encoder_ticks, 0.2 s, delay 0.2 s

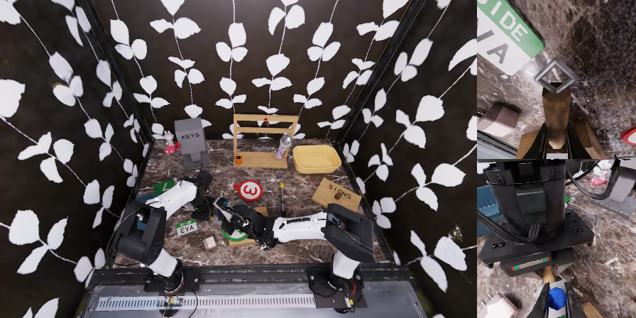R joints 68 102 52 24 10 5, 215 136 114, 50 74 -45, 83 -56 0, 16. L joints -19 88 54 -54 12 -90, 229 186 52, -7 -20 -98, 94 -34 1, 20. Camera -131 74 873, 64 -2 -77, -1 -100 1
2818,3212,2635,2320,2165,2106,16,1831,3054,2668,1431,2180,1024,20

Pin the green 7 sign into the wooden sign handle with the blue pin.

2821,3230,2623,2346,2165,2108,2,1831,3054,2668,1431,2180,1024,6
